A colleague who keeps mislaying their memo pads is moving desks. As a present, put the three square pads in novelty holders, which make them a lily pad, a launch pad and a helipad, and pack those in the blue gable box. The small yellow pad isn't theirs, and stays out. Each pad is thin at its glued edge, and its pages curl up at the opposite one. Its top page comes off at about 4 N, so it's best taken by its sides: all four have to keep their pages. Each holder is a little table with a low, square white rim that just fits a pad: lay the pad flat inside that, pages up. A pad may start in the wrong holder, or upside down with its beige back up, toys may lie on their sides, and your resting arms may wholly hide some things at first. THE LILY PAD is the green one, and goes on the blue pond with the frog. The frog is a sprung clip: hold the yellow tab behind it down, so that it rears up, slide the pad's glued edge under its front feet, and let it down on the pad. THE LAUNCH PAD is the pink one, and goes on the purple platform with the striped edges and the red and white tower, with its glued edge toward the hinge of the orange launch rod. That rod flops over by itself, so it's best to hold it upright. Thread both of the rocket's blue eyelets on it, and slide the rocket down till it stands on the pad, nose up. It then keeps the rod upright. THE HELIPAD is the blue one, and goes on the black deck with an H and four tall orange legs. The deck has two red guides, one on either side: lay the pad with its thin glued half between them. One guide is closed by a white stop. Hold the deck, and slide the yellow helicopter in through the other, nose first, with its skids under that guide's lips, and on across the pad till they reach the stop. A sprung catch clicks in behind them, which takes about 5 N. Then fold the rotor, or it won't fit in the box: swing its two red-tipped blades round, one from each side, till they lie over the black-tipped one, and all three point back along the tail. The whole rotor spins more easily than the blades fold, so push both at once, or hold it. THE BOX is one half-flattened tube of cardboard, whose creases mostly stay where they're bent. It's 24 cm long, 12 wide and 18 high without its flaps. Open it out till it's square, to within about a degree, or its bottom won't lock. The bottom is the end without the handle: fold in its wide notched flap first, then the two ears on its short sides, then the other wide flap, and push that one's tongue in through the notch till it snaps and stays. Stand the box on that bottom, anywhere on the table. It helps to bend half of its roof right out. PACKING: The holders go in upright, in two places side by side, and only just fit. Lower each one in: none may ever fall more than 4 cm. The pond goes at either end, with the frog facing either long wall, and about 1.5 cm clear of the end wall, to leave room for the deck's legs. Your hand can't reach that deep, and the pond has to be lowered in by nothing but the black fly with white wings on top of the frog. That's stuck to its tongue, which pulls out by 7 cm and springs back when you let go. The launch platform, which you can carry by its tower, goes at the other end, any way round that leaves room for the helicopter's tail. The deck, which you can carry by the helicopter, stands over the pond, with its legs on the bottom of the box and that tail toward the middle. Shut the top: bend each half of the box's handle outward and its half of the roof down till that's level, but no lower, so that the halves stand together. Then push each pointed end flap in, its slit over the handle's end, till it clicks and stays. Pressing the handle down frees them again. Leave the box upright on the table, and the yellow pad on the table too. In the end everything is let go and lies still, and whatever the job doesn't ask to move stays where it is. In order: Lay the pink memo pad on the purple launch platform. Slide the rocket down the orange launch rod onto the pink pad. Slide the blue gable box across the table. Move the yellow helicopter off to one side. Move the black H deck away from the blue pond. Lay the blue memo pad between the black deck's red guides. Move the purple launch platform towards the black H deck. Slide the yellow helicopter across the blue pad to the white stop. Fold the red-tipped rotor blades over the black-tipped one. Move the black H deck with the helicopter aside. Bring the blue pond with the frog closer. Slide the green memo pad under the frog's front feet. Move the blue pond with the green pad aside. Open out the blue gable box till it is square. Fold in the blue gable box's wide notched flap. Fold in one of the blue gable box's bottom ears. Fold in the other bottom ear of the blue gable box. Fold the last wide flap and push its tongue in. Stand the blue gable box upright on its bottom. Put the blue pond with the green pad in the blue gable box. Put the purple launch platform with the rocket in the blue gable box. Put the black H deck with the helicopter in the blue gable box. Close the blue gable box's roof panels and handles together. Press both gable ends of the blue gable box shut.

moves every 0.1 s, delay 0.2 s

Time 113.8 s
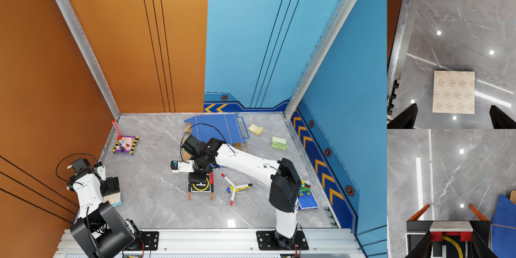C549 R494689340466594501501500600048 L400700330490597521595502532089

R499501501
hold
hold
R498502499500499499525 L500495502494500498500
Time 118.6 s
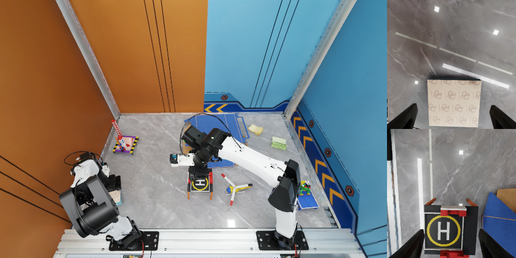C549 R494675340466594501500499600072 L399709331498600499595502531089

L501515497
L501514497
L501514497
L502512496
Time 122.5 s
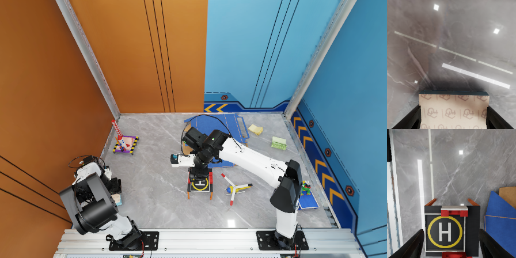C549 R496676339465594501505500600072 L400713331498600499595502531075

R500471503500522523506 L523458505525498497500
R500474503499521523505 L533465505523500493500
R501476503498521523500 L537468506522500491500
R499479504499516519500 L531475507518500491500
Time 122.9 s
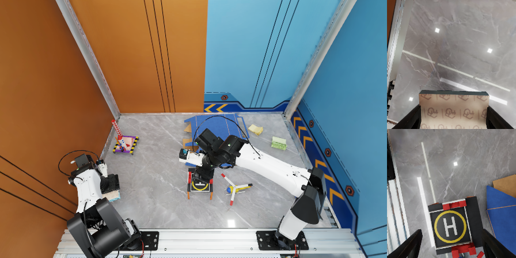C549 R499671338452587509525503597077 L402698332493597522594499533075

R499477504499515519500 L533475508517500490500
R501477504499514519500 L536474509517501489500
R503480502499513518500 L537474509516502490500
R505477502499513518505 L539471509517503489500
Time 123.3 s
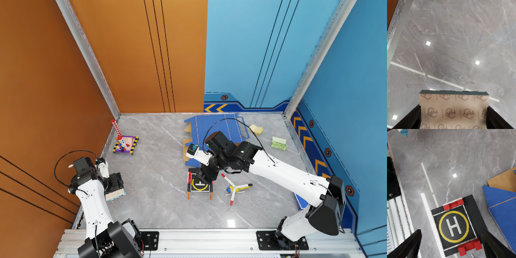C549 R502668338441579516539510591078 L410690333498592539594488532075

R505476502499512519505 L540471510516503488500
R506477502499512519500 L540471510516503487500
R507477502499512519500 L542469510516503487500
R507476502499511520500 L542467510516503486500
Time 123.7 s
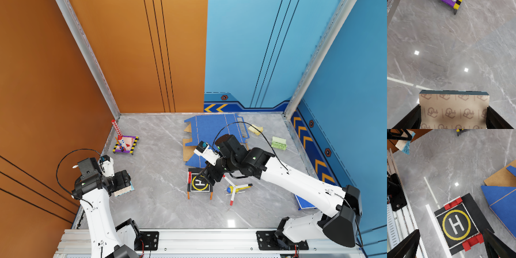C549 R505664337434572522548519585083 L421682335506585552594477527075

R508476502499511520500 L542465511516503486500
R509476502498511520500 L541464512516503485500
R509475501498510520500 L540461514516503485500
R509475501498510520500 L539459515517503485500
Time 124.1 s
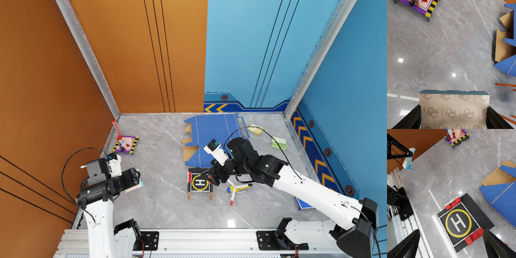C549 R510661337427562528555529579083 L434675337518576562592464518075

R505479501500507516500 L527464514515502489500
R505479501500506516507 L527462514515502489500
R507479501499506517507 L529460515515502488500
R511479501498508519500 L537455515517504487500
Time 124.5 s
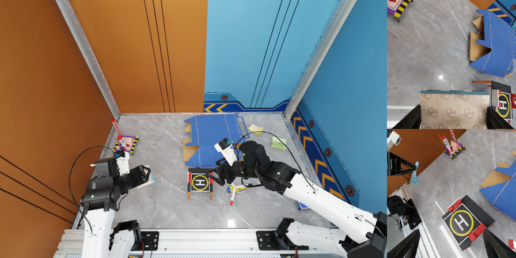C549 R514657336422553533557539572084 L445669338530568567587452510075

R507480501500506516500 L525459514516502490500
R506478500500505517500 L524458515516501489500
R508477501500505518500 L526456515516502487500
R512478500499506519500 L535452515517505486500
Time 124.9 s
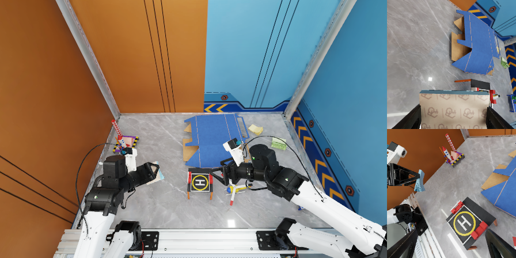C549 R518654336418544537556549567089 L456664340540561568582443502075

R513475499499505521500 L538450515517506484500
R512473498499505522500 L538449517517506483500
R510474499499504521500 L536450517516505483500
R509474498498503522500 L537450516516506482500
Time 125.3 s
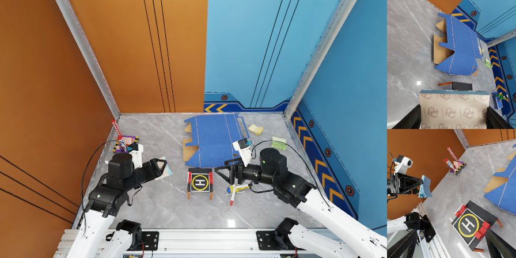C549 R523651335415533541553559561089 L466658342552551569575435492075

R510474499499503523500 L538449514516508481500
R509476499499502522500 L534451513515508482500
R508474499499501523500 L536451512514510481500
R507471499499501524500 L540450509514513480500
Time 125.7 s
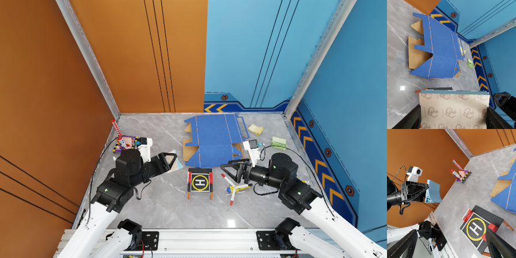C549 R527647335413520544544571555089 L477650345563539568565427482075

R506473499500500522500 L536453506513512482500
R504472499501500524500 L538451504513514481500
R502471500501499526500 L540449504514516479500
R501474500502499522500 L532451501514514482500
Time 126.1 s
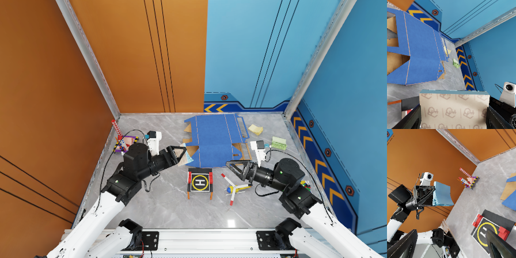C549 R529644336411506546531580551089 L488646349573529562554420474075

R499472501502498522500 L533450500514516481500
R497471502503498521500 L532450498513517481500
R497478501503499517500 L528453497513516483500
R498480500504499514500 L526454496512516483500
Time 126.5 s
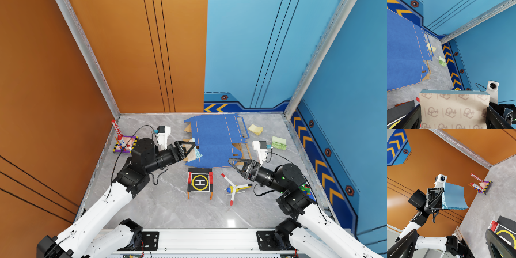C549 R529640336411491545516586548089 L498642352582517554540415466075

R500480498504500512500 L523451494513516483500
R501480498505501511500 L522451494514516483500
R502485498504501509500 L518454493513514485500
R502489499503501507500 L515455491513513486500
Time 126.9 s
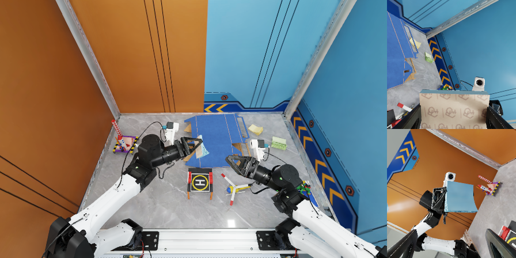C549 R527639337411483543506588547089 L505640354590508543527411462075

R503490500503502506500 L513456491513512487500
R503491500503502505500 L512458491512511488500
R503492500503502504500 L512462492512511489500
R502494500502502503500 L509464492511509490500
